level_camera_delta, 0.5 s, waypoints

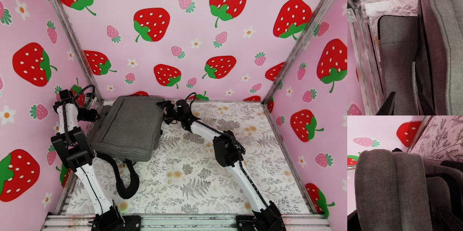R -64 777 698, -79 27 55, 21 96 -18, 90. L -417 748 616, 21 83 51, 97 -11 -22, 26. Camera 879, 2 76 65, 100 -2 0

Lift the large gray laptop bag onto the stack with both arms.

R485500481504484499501 L509503471489495483501
